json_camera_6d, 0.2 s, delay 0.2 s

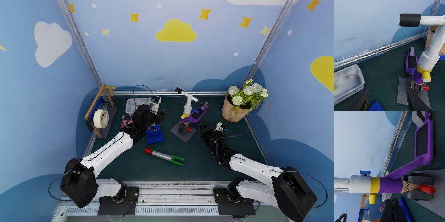R 204 89 825, -23 -57 78, 28 73 62, 0. L -36 -13 779, 44 -46 77, 89 36 -30, 57. Camera 870, 0 -65 -76
{"right": {"position": [0.204, 0.089, 0.825], "rotation": [0.930, -0.367, 0.009, 0.283, 0.731, 0.621], "gripper": 0.000}, "left": {"position": [-0.036, -0.013, 0.779], "rotation": [0.135, -0.810, -0.570, 0.885, 0.357, -0.298], "gripper": 0.057}}

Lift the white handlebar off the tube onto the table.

{"right": {"position": [0.186, 0.070, 0.801], "rotation": [0.978, -0.184, 0.103, 0.062, 0.719, 0.692], "gripper": 0.000}, "left": {"position": [0.020, -0.019, 0.762], "rotation": [0.150, -0.797, -0.585, 0.829, 0.424, -0.365], "gripper": 0.056}}
